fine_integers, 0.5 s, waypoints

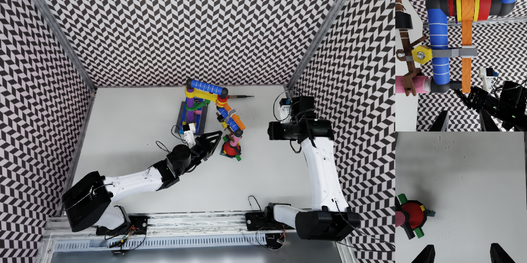R 298 -318 246, 47 1 -88, 1 -100 0, 60. L 268 -82 268, 63 -78 0, -3 -2 100, 34. Camera -92 19 943, 49 -3 -87, -3 -100 2
29785,-31770,24550,-30455,-123,-7548,5958,26754,-8197,26779,15175,5079,5579,3447

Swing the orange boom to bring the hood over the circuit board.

29780,-31779,24539,-30462,-123,-7546,5962,26277,-7276,27215,14973,5127,5786,3444
